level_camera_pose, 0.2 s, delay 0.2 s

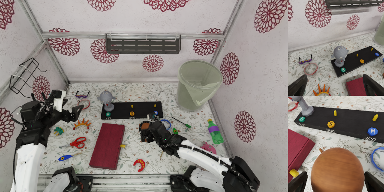R 33 757 383, -38 65 65, 91 17 37, 95. L -346 580 429, 36 33 87, 92 0 -38, 94. Camera 887, 1 77 64, 100 -1 0
R508689346462565565591517537095 L414645357536533587592500462094

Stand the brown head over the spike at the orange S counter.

R508692348461566564591517537095 L414645357536533587592500462095
